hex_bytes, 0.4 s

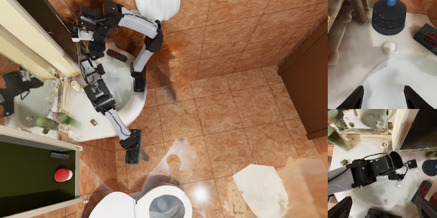R -355 711 581, -58 81 -11, -18 1 98, 92. L -455 998 669, -23 66 72, 95 -2 32, 62. Camera 1058, 0 94 35, 100 0 0

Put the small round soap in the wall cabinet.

8008008008008008000148198629CD7D783F84C4FB
